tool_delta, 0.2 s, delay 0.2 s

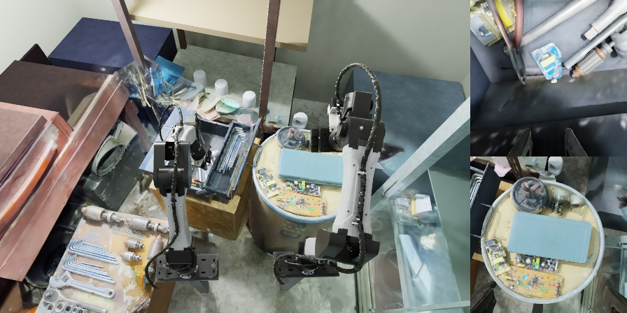R 270 680 472, 1 87 50, 100 -1 0, 93. L -131 992 580, 26 97 0, 37 -10 92, 31. Camera 1135, -1 85 53, 100 1 0

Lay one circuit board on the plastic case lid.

R500500500 L516508550501498488501
